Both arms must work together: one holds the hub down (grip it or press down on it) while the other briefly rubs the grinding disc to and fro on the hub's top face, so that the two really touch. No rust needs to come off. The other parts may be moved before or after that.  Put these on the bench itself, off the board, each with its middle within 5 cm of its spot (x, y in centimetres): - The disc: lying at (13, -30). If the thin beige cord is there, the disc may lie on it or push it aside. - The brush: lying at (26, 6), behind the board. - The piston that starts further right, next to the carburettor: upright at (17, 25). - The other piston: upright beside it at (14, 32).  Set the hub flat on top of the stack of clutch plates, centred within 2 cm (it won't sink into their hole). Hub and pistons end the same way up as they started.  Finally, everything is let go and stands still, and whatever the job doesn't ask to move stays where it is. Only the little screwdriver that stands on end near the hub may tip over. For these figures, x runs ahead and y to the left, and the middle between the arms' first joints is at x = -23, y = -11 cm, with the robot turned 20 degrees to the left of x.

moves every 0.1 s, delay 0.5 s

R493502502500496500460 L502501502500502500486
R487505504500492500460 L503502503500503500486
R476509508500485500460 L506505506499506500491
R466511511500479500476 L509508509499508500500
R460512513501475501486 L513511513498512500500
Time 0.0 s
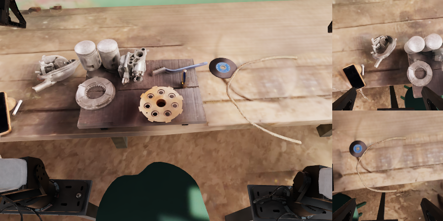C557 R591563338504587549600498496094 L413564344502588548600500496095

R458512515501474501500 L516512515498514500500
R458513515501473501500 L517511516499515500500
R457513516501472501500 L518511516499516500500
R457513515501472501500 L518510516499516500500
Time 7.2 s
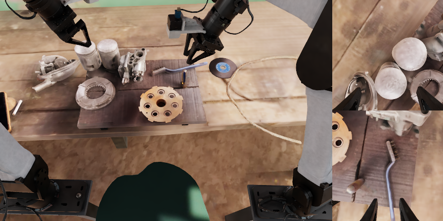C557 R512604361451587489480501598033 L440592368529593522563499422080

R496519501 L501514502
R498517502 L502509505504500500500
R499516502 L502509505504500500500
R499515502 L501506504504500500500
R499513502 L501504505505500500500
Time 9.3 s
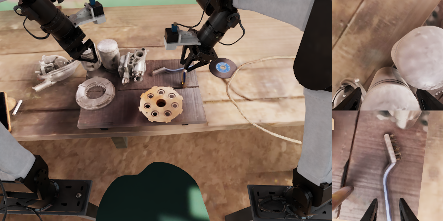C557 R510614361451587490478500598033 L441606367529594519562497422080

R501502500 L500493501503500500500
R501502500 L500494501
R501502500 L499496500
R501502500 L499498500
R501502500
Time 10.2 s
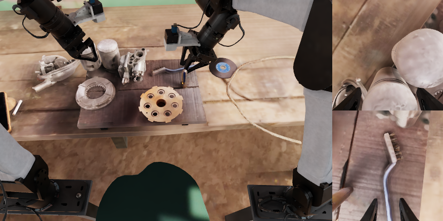C557 R510615361451586489480500598033 L441605367529593521562498422080

R501502499
R502502499
R502502499
R502502499
R502505499500499499491 L499499500501500500486
R502508499500499499491 L499500500500500500486
R502508500500499499471 L499500500500500500468
R503508501501499498475 L499500501500500500475
R504508503502499497491 L499500501500500500486
R504508503502499497494 L499500501500500500486
R504508503502499497494 L499500501500500500486
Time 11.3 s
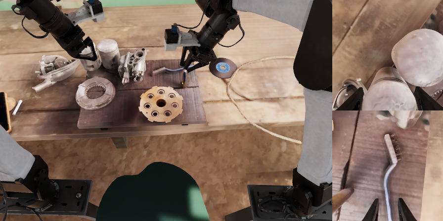C557 R510615361450586488479502598025 L441605367529593521562498422067

R504507503502499497494
R506497504502499497494 L498493502
R507487504502499497494 L497487502
R508479506503499497494 L496480503
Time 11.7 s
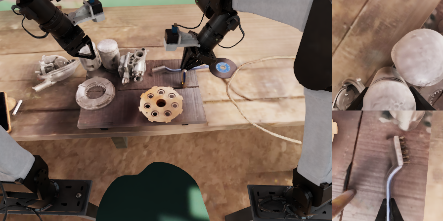C557 R510615360449585487479502598007 L441605367529593521562498422057

R509471506503499498494 L496475506
R508472504 L496480505
R508478501 L495488503
R508486500 L496498501
R507490501 L497501501
R506491503 L498502503
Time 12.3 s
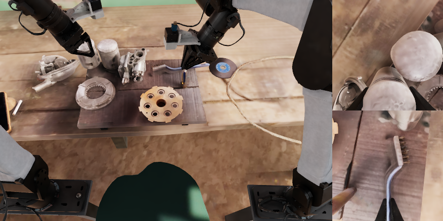C557 R510611361450586488479501598007 L441600367529593522562499422057

R506491505 L498501504
R505491505 L498501505
R505491505 L498501506
R505491505 L498501506
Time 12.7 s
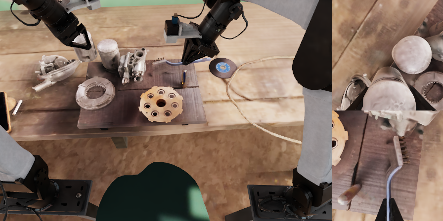C557 R510608361451586487478502598007 L440596367529593522562500422057

R505491505 L498501506
R505491505 L498501506
R505491505 L498501506
R505491506 L498501504
R504492505 L499500502
R503495502
R502498500
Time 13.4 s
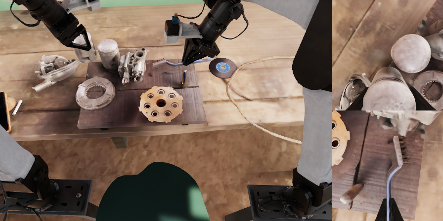C557 R511608360451586487478503597007 L440596367529593521562499422057

R502498500
R501498500
R501498500
R501498501
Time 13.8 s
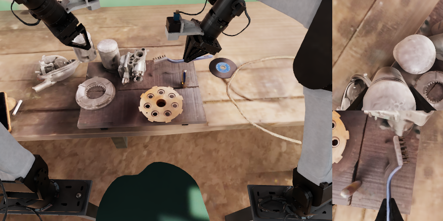C557 R511606361451586488478501598007 L439597368529593521562499422057

R501498501
R501498501
R501498501
R501498501
R501498501
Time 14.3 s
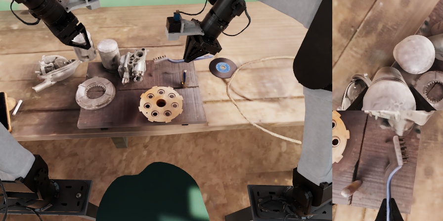C557 R512606361451586488478501598007 L440596368529593521562499422057

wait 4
R499500506500505500494 L498500505500497500490
R498500512500509500494 L497500509500494500490
R496500524500516500494 L493500518500489500490
R494500534500522500494 L490501524500484501490
R493501541500526500494 L486501530500480501490
R493501543500529500494 L484501532500478502490
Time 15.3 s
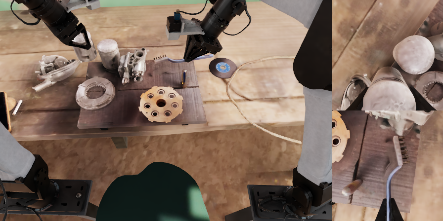C557 R512606362451587488478500598007 L440596368529593521562498422057

R492501543500530501494 L482500534501476502490
R492500543501530501494 L481500535501476502490
R492500544501530501494 L482501533501475502490
R492500545501531501494 L482503533501475503490
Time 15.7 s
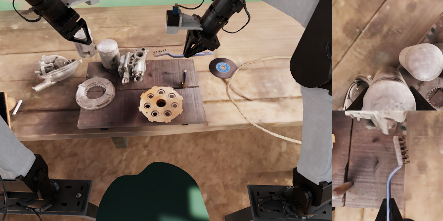C557 R511606369451587496494501600007 L438596374528593523570497428057

R492501544501531501494 L483511529501476503490
R492503542501531501494 L484518527501477503490
R492508537501528501494 L487530519501480503490
R492513534502525501494 L489538514502483503490
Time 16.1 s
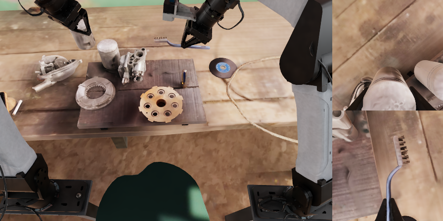C557 R510606378452588507517502598007 L435597383524593527581496442057

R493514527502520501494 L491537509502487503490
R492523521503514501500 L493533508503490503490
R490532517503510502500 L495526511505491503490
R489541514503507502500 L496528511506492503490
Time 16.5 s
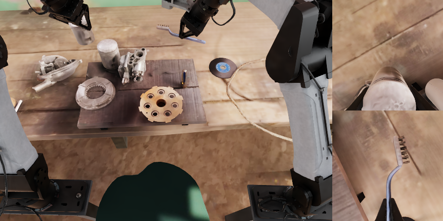C557 R510608392457588521547502588007 L432601392517594531592496461057

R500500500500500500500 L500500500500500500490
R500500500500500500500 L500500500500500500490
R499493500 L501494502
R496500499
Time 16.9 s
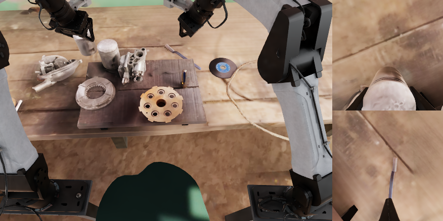C557 R510613397462589526560502580000 L431612392514595529595495469057

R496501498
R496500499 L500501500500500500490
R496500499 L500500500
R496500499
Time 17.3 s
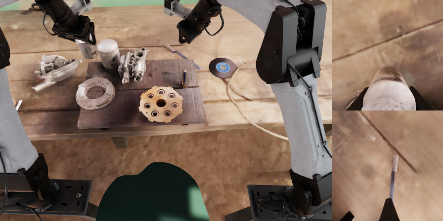C557 R510619397463590525562503579000 L431615392515594530596494471057

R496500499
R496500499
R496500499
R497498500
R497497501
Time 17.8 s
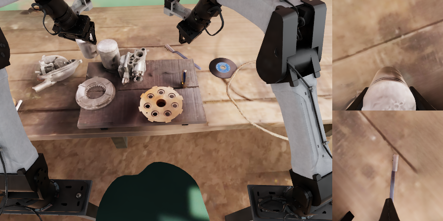C557 R510619397463590525562503579000 L431615392515594530596494471057

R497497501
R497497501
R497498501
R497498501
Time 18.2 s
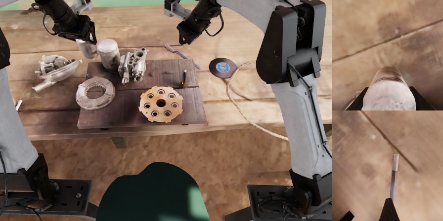C557 R510620396464590524562504579000 L431615392515594530595493471057

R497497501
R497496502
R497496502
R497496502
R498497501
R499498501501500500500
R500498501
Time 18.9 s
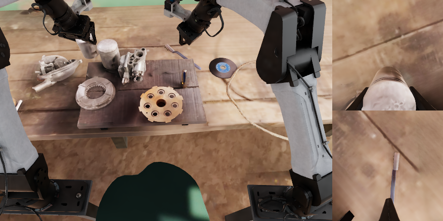C557 R510620396464590524562504579000 L431615392515594530596494471057

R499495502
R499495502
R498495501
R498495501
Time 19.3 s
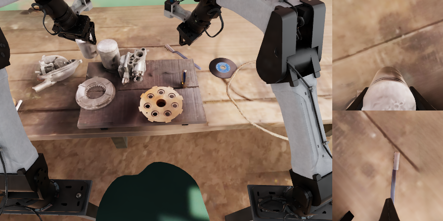C557 R511621396464590523562504579000 L431616392515594530596494471057

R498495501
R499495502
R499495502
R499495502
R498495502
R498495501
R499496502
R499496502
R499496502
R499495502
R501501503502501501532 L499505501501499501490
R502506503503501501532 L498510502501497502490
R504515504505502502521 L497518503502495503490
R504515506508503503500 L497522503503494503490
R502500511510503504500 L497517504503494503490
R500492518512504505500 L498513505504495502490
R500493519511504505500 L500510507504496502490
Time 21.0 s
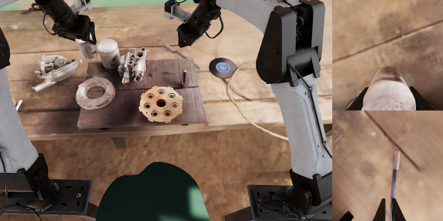C557 R511623395464591522562505579021 L431616392514594530596495471057

R502496514509504504500 L501510505503497501490
R502498511507503503500 L502509503
R500495511506503503500 L502509502
R499492512506502503500 L502511501
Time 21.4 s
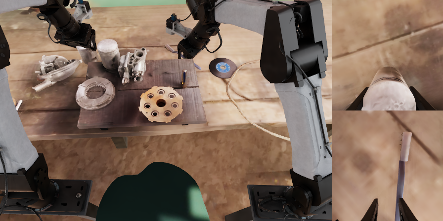C557 R512633392465591522562505578031 L429622392510595531597497476057

R500494510505502502500 L502512500
R501497507504502502500 L502511499
R502500506503502501500 L502512499
R502502505503502501500 L502512499
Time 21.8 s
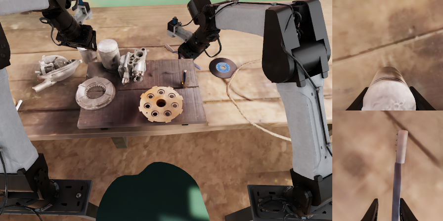C557 R513637394464589526563503578031 L428624394508593534598499479057

R502503505502502501500 L502512499
R503503504 L502511499
R504503502 L502509498
R504503502 L502508498
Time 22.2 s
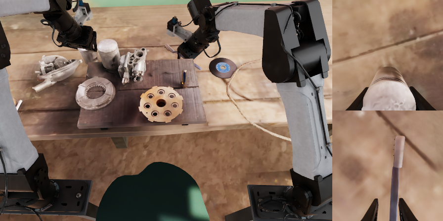C557 R512637395463588528563502578031 L428625394508593535598499479057

R504503502 L502508498
R504503501 L502508498
R504503501 L502508498
R504503501 L502507497
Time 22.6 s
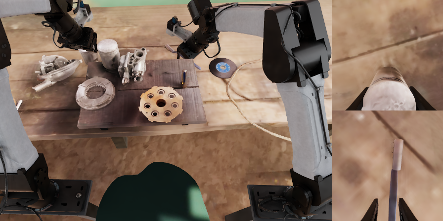C557 R512637396462587530563501578031 L428626394508593535598499479057

R504503501 L502505498
R504503501 L501505497
R504503501 L500504497
R504503501 L500504496
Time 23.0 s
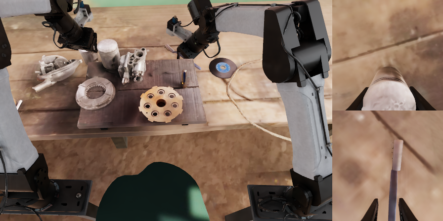C557 R512637396462587530563501578031 L428627394508593535598499479057

R504503501 L500504496
R504503501 L500504496
R504503500 L500504496
R504503500 L500504496
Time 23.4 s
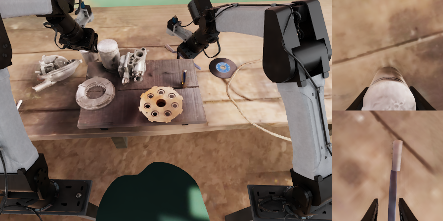C557 R511637396461587530563501578031 L429627395508593536598500479057

R504503500 L501504496
R504503500 L500504496
R505504500500501499495 L500504496
R506505500500501499495 L500504496
R505504500500501499470 L500504496498500500524
R506504501499501498473 L500504496498500500524
R506504501499501498490 L500504496498500500518
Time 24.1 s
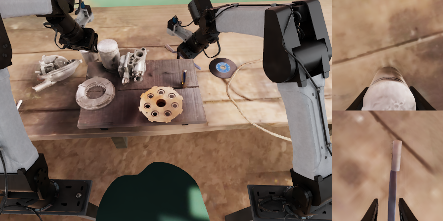C557 R512637396461587531563501577031 L429627395508593536598500479057

R506504501499501497492 L501503497
R506504500499501497492 L500502498
R506504500499501498492 L500502498
R505501500 L500491498
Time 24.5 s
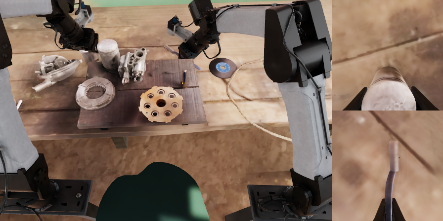C557 R511637396460586531563502577009 L429627395508593536598500479071

R504497500 L500480498
R504493500 L500465499
R504490500 L501450502
R504487500 L501444502
R501483502 L504443495501497500500
R498480503 L508442488501494500500
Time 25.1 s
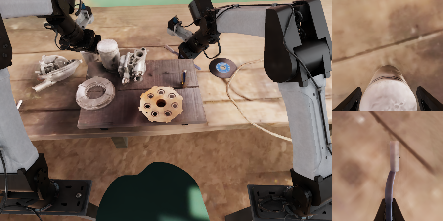C557 R511637396460586531563502577009 L429628394508594534598499479080

R494477505 L510442484501492500500
R489480507 L514439480502489500500
R486485507 L515437479503487500500
R484491506 L515441477503485501500
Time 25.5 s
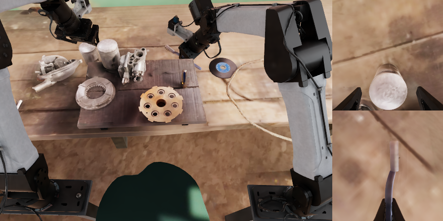C557 R513637396462587530564501577009 L429617395508594534598499480080

R484499505 L519451472503482501500
R483503503 L522461467502479501500
R484503501 L518470470502480501500
R484501501 L517479469502480500500
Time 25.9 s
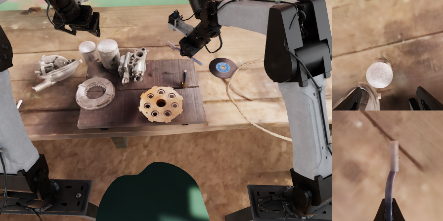C557 R513632398463588531565500576009 L434607392506594533599499486080

R485499502 L513486470502480501500
R485498503 L511488472502481501500
R486499502 L508485479503485501500
R487500500 L505484483504487501500
